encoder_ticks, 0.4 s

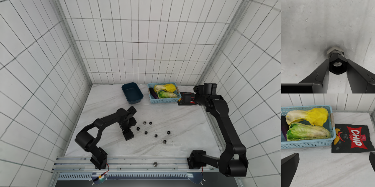R joints 0 69 75 -45 0 -1, 350 -304 292, 77 0 -64, 1 -100 1, 86. L joints -34 92 54 -55 0 29, 207 163 38, -2 2 -100, -89 -45 1, 17. Camera -143 68 880, 66 -2 -75, 0 -100 2
2050,2837,2905,1532,2049,2036,86,1657,3090,2667,1425,2044,2374,17

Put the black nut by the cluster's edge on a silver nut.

2050,2837,2905,1532,2049,2036,86,1655,3103,2652,1452,2044,2371,0
